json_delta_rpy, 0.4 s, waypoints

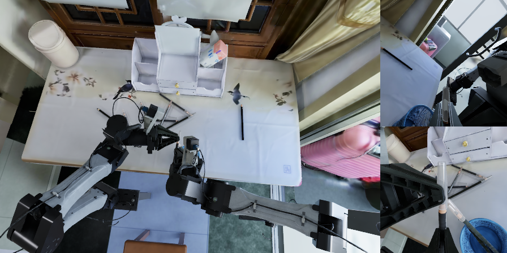R 176 52 192, 74 45 -51, 25 -88 -41, 7. L 217 58 224, 8 -99 -7, -73 -11 68, 10. Camera 51 0 885, 30 2 -95, 8 -100 0

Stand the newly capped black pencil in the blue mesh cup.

{"right": {"position": {"x": 1.5, "y": -1.1, "z": 1.3}, "rotation": {"roll": 0.2, "pitch": -0.4, "yaw": -0.8}, "grip": 0.00}, "left": {"position": {"x": -8.8, "y": 0.7, "z": -9.4}, "rotation": {"roll": 0.0, "pitch": 0.0, "yaw": 0.1}, "grip": 0.05}}
